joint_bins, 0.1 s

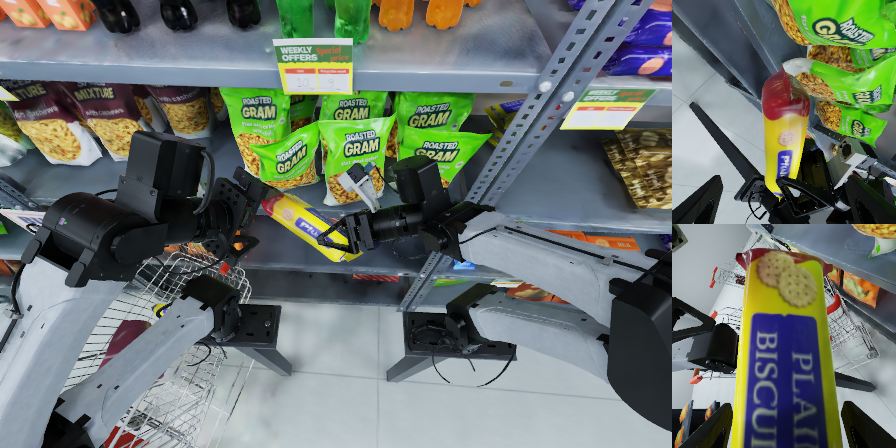R joints 35 60 23 -3 -50 20, 142 24 139, -2 91 -41, 61 -31 -73, 78. L joints -22 28 48 -68 14 -80, 130 137 215, 52 -46 -73, 59 -43 69, 93. Camera -139 3 651, 51 2 -86, 5 -100 0

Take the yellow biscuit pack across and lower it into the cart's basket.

128 129 129 127 128 128 180 128 128 128 128 128 128 255
